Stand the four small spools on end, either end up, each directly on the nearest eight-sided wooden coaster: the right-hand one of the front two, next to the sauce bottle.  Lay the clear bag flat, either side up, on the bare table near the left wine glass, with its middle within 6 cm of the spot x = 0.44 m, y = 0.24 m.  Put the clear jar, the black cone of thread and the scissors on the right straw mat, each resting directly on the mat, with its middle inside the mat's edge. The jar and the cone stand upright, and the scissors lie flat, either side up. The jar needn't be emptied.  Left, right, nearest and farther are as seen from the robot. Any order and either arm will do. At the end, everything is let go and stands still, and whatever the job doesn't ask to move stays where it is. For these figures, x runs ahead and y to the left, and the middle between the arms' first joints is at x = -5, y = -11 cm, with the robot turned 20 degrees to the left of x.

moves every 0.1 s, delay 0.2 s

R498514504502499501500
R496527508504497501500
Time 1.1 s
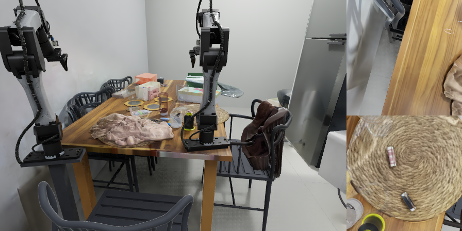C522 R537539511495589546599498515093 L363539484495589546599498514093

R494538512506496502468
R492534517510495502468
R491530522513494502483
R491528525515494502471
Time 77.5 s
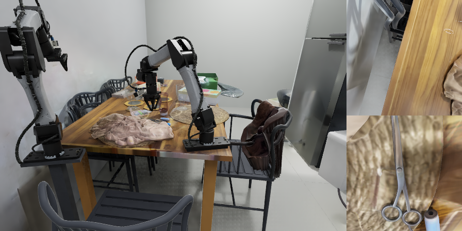C522 R472601509503600497540502592032 L363539484495589546599498514093

R494529505503496503500
R496525504502498502500
R495519504
R497516503
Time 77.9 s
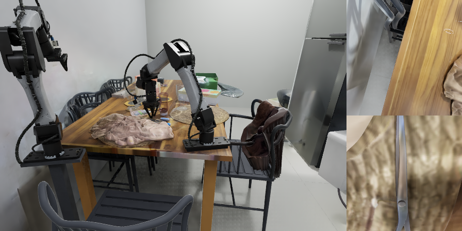C522 R471609509503600498536501593032 L363539484495589546599498514093

R499512501
R500509499
R500507499500500500495
R501507499500500500495
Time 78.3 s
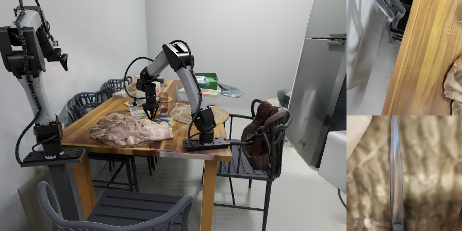C522 R470612510501600499536500593032 L363539484495589546599498514093

R501507498500500500490
R501507498500500500490
R501505499500500500490
R500503500500500500490
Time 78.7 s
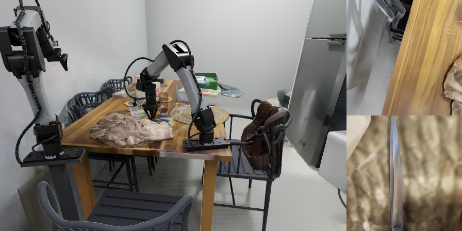C522 R470613510501600499536500593022 L363539484495589546599498514093

R500502500500500500491
R500502499499500500493
R500502499499500500494
R500502499500500500495
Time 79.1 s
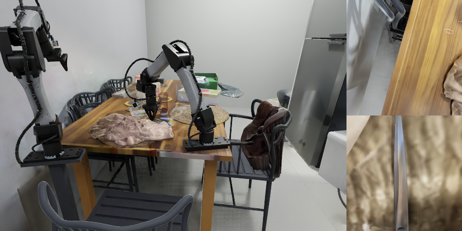C522 R470613510502600499536500593012 L363539484495589546599498514093

R501502500500500500495
R501494500500500500505
R501486499
R501477499
R501468500
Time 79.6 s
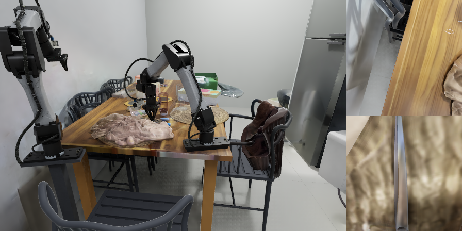C522 R470613510502600499536500593012 L363539484495589546599498514093

R500469501
R499473502
R500477502
R499478502
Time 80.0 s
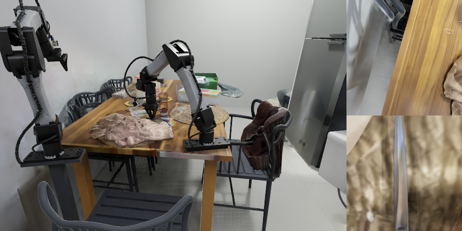C522 R471611510503600498536501593012 L363539484495589546599498514093

R498478503503500502500
R498478503503500502500
R498480504503500503500
R498486503502500502500
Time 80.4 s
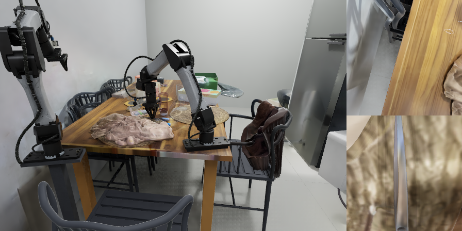C522 R471609509503600497536501593012 L363539484495589546599498514093

R500494501
hold
R501503500
R501503500
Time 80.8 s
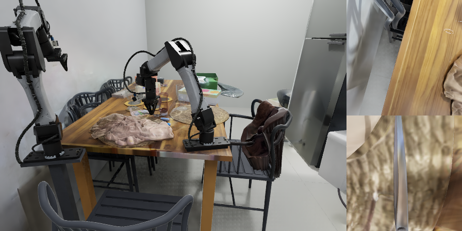C522 R470605510501600500536500593012 L363539484495589546599498514093

R500503500
R500503501
R500503501
R500503500
R500503500
R500503500
R500503500
R513499496501502500500
R527496493501503500500
R540495488502504500500
R544490490504505502500
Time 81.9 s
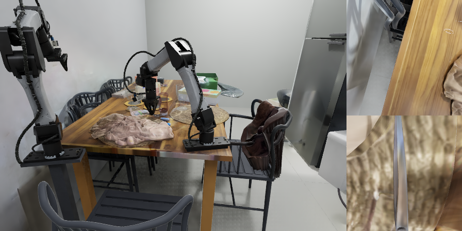C522 R472606509502600499536500593012 L363539484495589546599498514093

R542489493506504503500
R526493496505502503500
R526497497505502503500
R531500497504502503500
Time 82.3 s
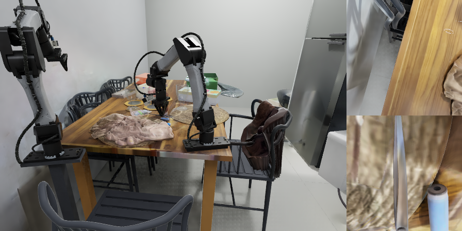C522 R486604504503600499541500591012 L363539484495589546599498514093

R540501494504503502500
R530498497504502502500
R528498501504502502500
R531500504503502502500
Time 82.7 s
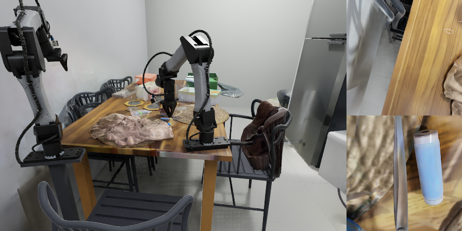C522 R499605501502600500546499589012 L363539484495589546599498514093

R540502503502504502500
R530501501502502502500
R527501507501502502500
R526502512500502502500
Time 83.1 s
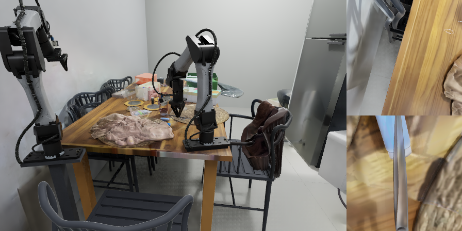C522 R511606503502600502551498586012 L363539484495589546599498514093

R529503516499504502500
R523503513499503501500
R513506513499502501500
R509507513499502501500
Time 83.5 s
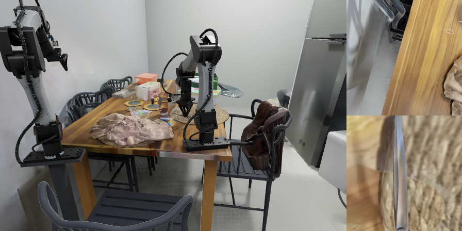C522 R520607506502600501555498583012 L363539484495589546599498514093

R507508514499503501500
R507507513499503501500
R503506509
R500507506
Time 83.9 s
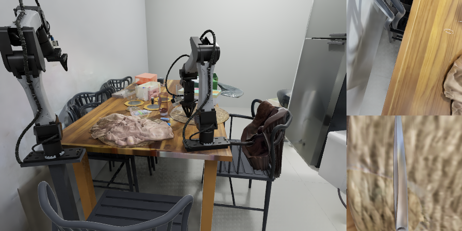C522 R523609509502600498557500582012 L363539484495589546599498514093

R499508504
R499508502
R499510501
R499511499
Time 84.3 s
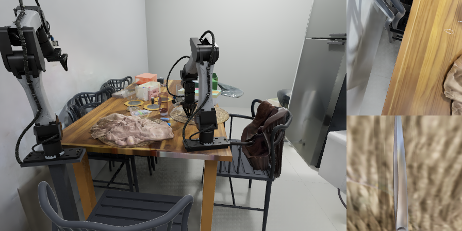C522 R523611511502600499558500582012 L363539484495589546599498514093

R500510497
R500508495
R500505496499501501520
R500505496499501501520
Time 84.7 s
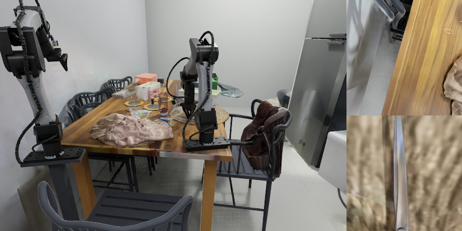C522 R523612512502600500558499582012 L363539484495589546599498514093

R500505495499501501513
R500505495
R500503496
hold
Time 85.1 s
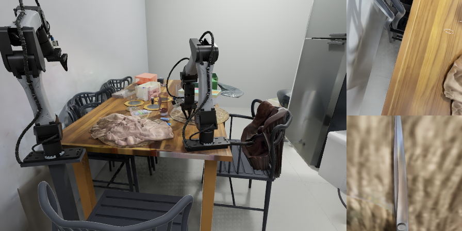C522 R523613511502600500558499582030 L363539484495589546599498514093

hold
hold
hold
hold
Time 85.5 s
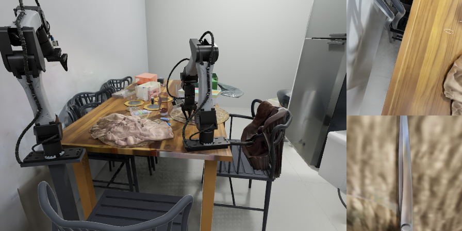C522 R523613511501600499558500581030 L363539484495589546599498514093

hold
R500489499 L513503507500505500500
R500478499500499500500 L526507515500509500500
R500478499 L524507514500509500500
R496476498502497498500 L524509517500508500500
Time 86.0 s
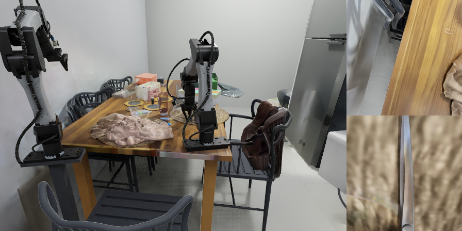C522 R523613510501600498558501581030 L367539486497588547600498509093

R493479493503495497500 L525510520500508500500
R491480488503494495500 L533512525500511500500
R493484490503494495500 L525511520500508500500
R488486486502494493500 L523510521501507500500
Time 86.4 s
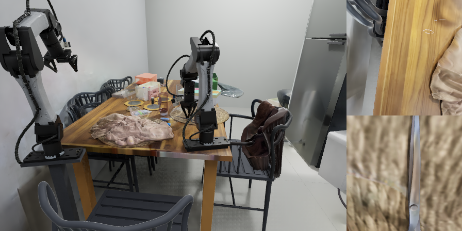C522 R522609510502600499556500583030 L375541490503588547600498498093

R482487483501492490500 L525510523501508500500
R474486480502490488500 L532511527501511501500
R482487485502493490500 L525510522500508501500
R481483495503496489500 L524509523501508500500
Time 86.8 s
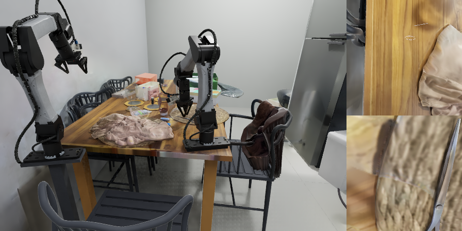C522 R514605505508600501546495589030 L386545497509588546599498484093

R477480504503496488500 L527506525502509500500
R467478510503494487500 L534507528502512500500
R476485506501496489500 L527504524502509500500
R481488504500497487500 L526502524503510500500
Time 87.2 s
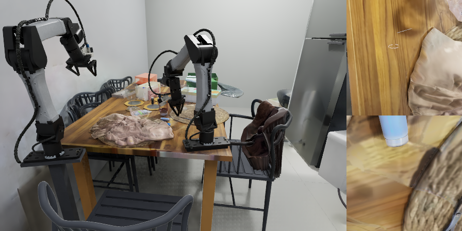C522 R504601505515599505538490592030 L395549503514589543597498474093

R480486504499497485500 L529501525504511500500
R471484509499495484500 L537502529504514499500
R478487506500496488500 L530503523503512499500
R486488502500497488500 L530504522502512499500
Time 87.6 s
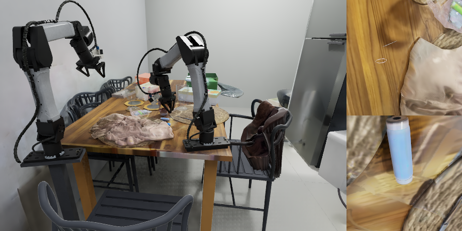C522 R493599508525597505533487594030 L404551509518589542593498464093

R491488499499497487500 L533503522503513499500
R485487503500496487500 L541503525503516499500
R487490501500496489500 L533504519502513499500
R498492497500497491500 L533506518502513499500
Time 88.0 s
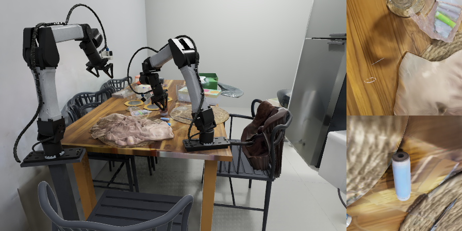C522 R486596510531595506529485595030 L414553516523589540588499453093

R506493497500499493500 L535506518502514499500
R507494498500499494500 L542506521502517498500
R505494500501499496500 L535506516502514498500
R504495500501498496500 L535508513501514499500
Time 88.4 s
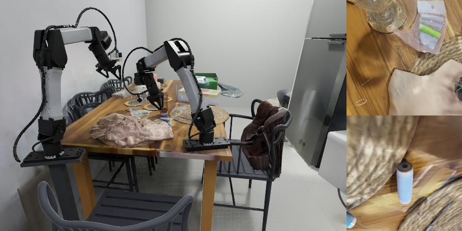C522 R484596509535594505527485595030 L422555520526589538583499444093

R504495501501498496500 L534507512501514499500
R503495500501499497500 L528503510502511499500
R501496500 L518505503500508499500
L507503499499504499500
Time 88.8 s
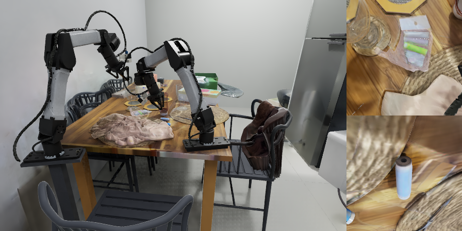C522 R485595509537593506526484595030 L433558526532588535574500433093

L504501500499503499500
L504501500
L504501500
L503502500
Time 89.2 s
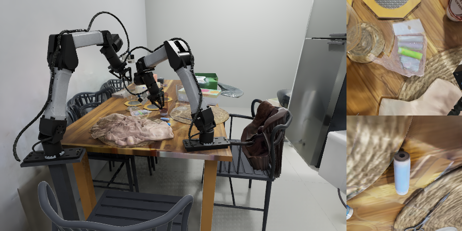C522 R485594509538592506525483595030 L434558525533588535573500431093

L502503500
L501502500
hold
hold
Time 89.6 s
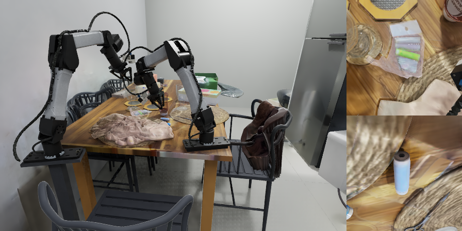C522 R485594509538592506525483595030 L435559525534588533572499430093

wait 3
R501512502499500499500
R502524503
R503537506499501498500
R505545507499502497500
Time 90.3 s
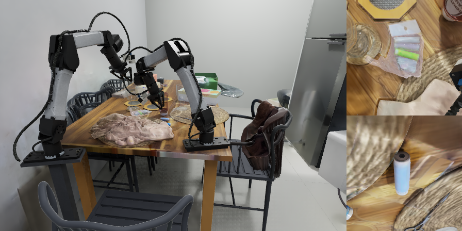C522 R485595509539592506525483595030 L435559525534588533571498430093

R505541508
R506534509
R506523508
R505518508
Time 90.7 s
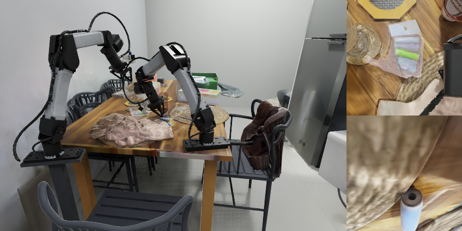C522 R486607510542591503525485596030 L435559525534588533571499430093

R505515506
R506514504
R507510502
R506507502
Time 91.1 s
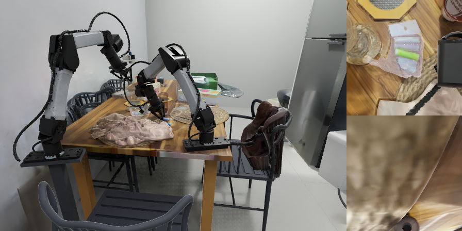C522 R486612511541591505526484595030 L435559525534588533571499430093

R507507502500500499495
R507507502500500499495
R506507502500500499494
R505506501499500499494
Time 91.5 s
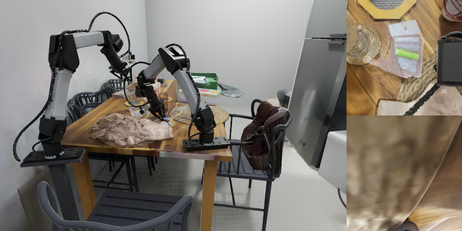C522 R487612512541591505526483595026 L435559525534588533571499430093

R503504500499499500494
R503503499499499500494
R502501499499499500494
R501501499500500500494
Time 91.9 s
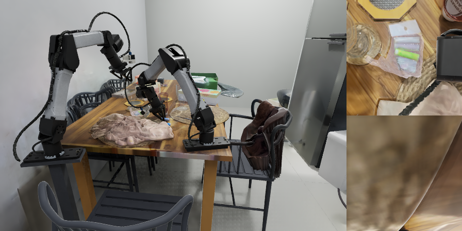C522 R487614512541591505526483595019 L435559525534588533571499430093

R501500499500500500494
R501500499500500500495
R501500500500500500495
R501493499500500500507
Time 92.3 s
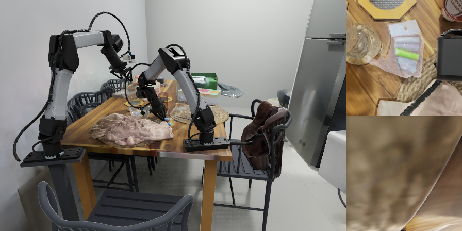C522 R487614512541591505526483595016 L435559525534588533571499430093

R501485499
R503482495502502504500
R505480491504504508500
R505480490505505511500
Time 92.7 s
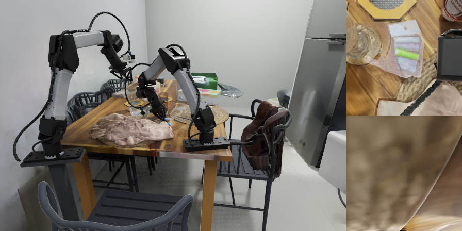C522 R488614512541591505526483595016 L435559525534588533571499430093

R498481495507506513500
R492486502507505511500
R490490503505503508500
R490491504504502506500
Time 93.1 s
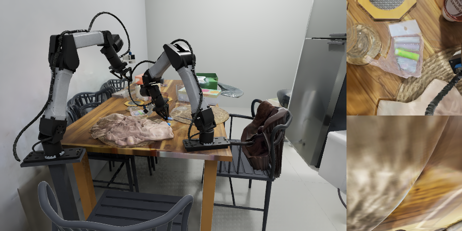C522 R492611508537593505530483594016 L435559525534588533571499430093

R492490503503502505500
R493489502503502504500
R493489502502502504500
R494489502502501503500
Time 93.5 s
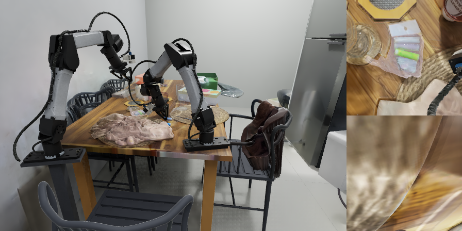C522 R491611508534594506531482593016 L435559525534588533571499430093

R495491502
R496494502
R498496501
hold
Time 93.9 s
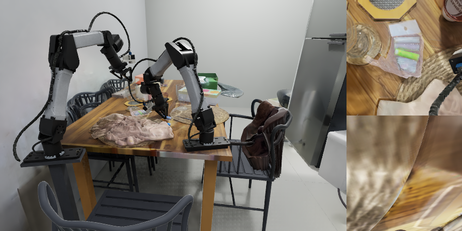C522 R490609509531595508533481593016 L435559525534588533571499430093

hold
hold
hold
hold
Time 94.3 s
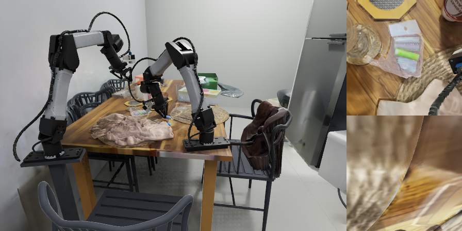C522 R490609509531595508533481592016 L435559525534588533571499430093

R501498498503503504500 L501515501505500501500
R503495495505505507500 L503530503509501502500
R503496495504505507500 L502528502508501502500
R501496497505506509500 L505521507514502501500
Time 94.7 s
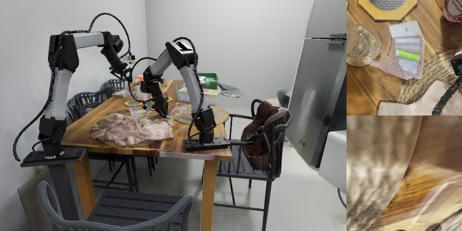C522 R490607508529595509535481592016 L435565525533589533572499430093

R499499499505507510500 L506515513519503499500
R501499498506509512500 L505524510520503500500
R499499500505507510500 L506514511518503500500
R496494503507509513500 L507514514519503500500
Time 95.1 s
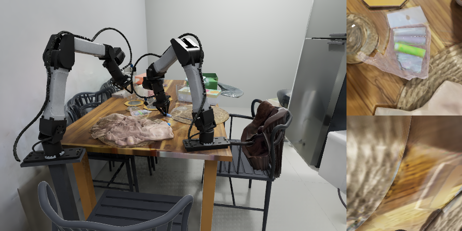C522 R491604506522597512542480588016 L435578524531587538570505429093

R495492504508511515500 L508513515520503500500
R497494503506510513500 L505510511517502500500
R496491505507511514500 L504500509514502500500
R495489507508513516500 L504488510511501499500
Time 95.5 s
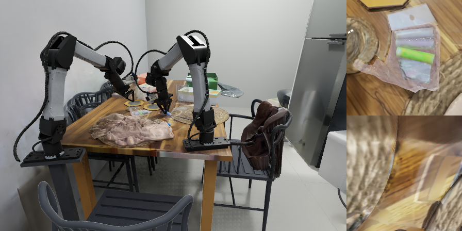C522 R491601506513598516551479584016 L436587525531584545569513428093

R496489507509515518500 L503486507509501499500
R496486508511516520500 L501489503506501499500
R494492509508512515500 L500490500505501500500
R494494510508512515500 L500492499504501500500
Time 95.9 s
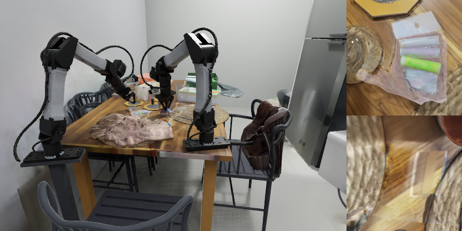C522 R491595506501597523563481575016 L437588527532580550568518429093

R495496511509512515500 L500493498503501500500
R497499508508511513500 L500495499
R497496510509512515500
R495495512510513516500
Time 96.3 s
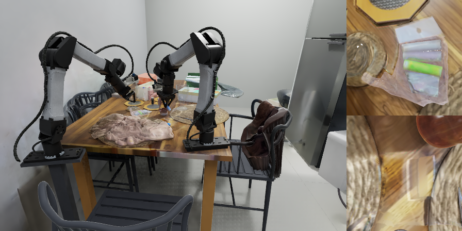C522 R492592507491594532575485564016 L437586527533578553567520429093

R496497511509511514500 L500502499
R497496512511512515500
R497495513513514517500
R499496513513515517500
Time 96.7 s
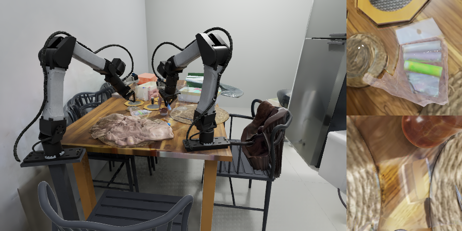C522 R492590508485591539582490556016 L437586527533578553567520429093

R498495514513515516500
R496495516511511512500
R496496515509507507500
R496497514507504504500
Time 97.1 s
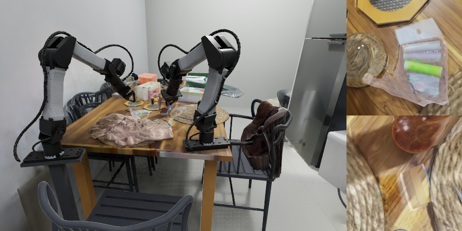C522 R493590507479585548589497545016 L437586527533578553567520429093

R497498512506503503500
R498500510505502502500
R498500509504502502500
R498500508504502501500
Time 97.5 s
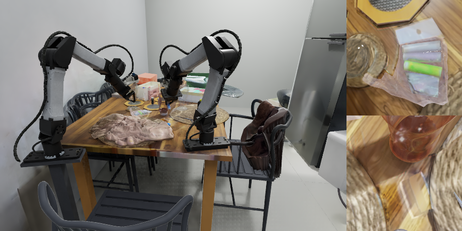C522 R492589509477583552591499542016 L437586527533578553567520429093

R498500506503501501500
R499501504
R499502502
R500502501
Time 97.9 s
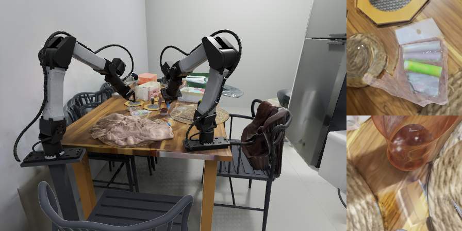C522 R492589511477580555592499540016 L437586527533578553567520429093

hold
hold
hold
hold
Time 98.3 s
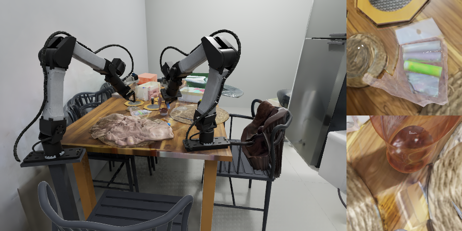C522 R492589511477580555592499540016 L437586527533578553567520429093

L506511506498500498500
L512521511495500496500
L519533516493500495500
L525540519492501493500
L527539518493501491500
L528533522494502490500
L529529527494502489500
